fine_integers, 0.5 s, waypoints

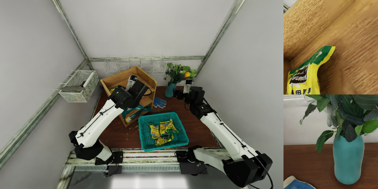R 405 -245 310, 94 5 -34, 2 -100 -9, 89. L 334 171 389, 81 40 -43, 11 -82 -56, 79. Camera -40 57 789, 65 0 -76, -1 -100 -1
40505,-24534,30954,-25044,508,-17506,8860,33361,17071,38894,-22505,2355,-11990,7871

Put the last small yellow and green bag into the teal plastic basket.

40502,-24541,30974,-25042,513,-17519,8860,33432,19261,39725,-21831,1647,-11673,7950
